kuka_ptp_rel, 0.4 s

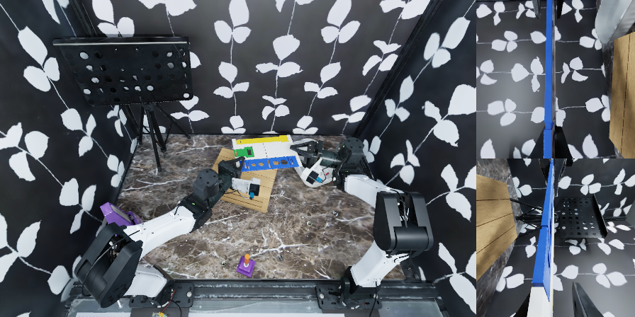R joints 1 98 58 44 -74 -86, 404 -133 269, 27 96 2, 2 -2 100, 33. L joints -37 78 41 37 -2 91, 360 50 267, 83 -56 -3, -2 3 -100, 4. Camera -120 63 871, 63 0 -78, 1 -100 1

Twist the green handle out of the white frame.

R: PTP_REL {A1 0.04, A2 -0.02, A3 0.03, A4 -0.49, A5 -0.01, A6 -0.15}
R: GRIP(0.0)
L: PTP_REL {A1 -0.05, A2 0.01, A3 0.07, A4 0.05, A5 -0.13, A6 -0.05}
L: GRIP(0.0)
